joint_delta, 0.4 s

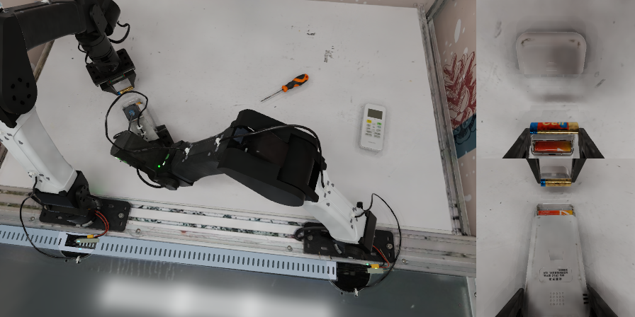R joints 77 130 78 9 34 26, 210 205 13, 67 47 -57, 58 -81 1, 55. L joints -2 107 73 -56 3 -38, 330 289 38, -1 -3 -100, 60 -80 2, 43. Camera -114 -67 719, 38 4 -93, 11 -99 0

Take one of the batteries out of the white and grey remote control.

R500500500500500500490 L519553568482480526495
